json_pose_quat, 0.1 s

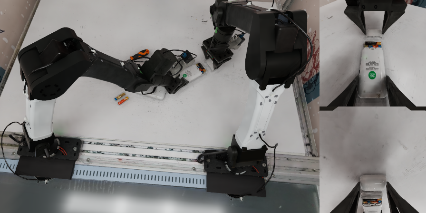R 381 -235 18, -1 0 -100, -83 -56 1, 53. L 302 -119 19, 45 -62 -64, -81 -58 0, 54. Camera -112 -70 700, 39 3 -92, 8 -100 0
{"right": {"position": [0.381, -0.235, 0.018], "rotation": [0.001, 0.884, -0.468, -0.004], "gripper": 0.053}, "left": {"position": [0.302, -0.119, 0.019], "rotation": [0.191, 0.806, -0.415, 0.376], "gripper": 0.054}}

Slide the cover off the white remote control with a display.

{"right": {"position": [0.392, -0.243, 0.022], "rotation": [0.002, 0.887, -0.462, 0.004], "gripper": 0.047}, "left": {"position": [0.301, -0.115, 0.013], "rotation": [0.186, 0.813, -0.413, 0.365], "gripper": 0.040}}
